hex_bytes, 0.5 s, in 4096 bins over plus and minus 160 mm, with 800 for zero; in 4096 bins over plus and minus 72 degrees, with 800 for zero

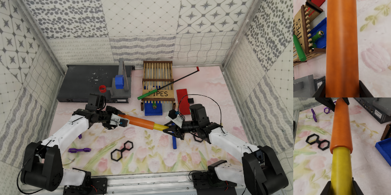R 80 809 367, -87 47 16, 26 17 95, 30. L -142 807 427, 63 71 31, -24 56 -79, 42. Camera 928, -2 82 57, 100 2 0

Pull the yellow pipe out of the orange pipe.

6DD7C75D37F48167EBFFF8047FB7FC801801801FFF
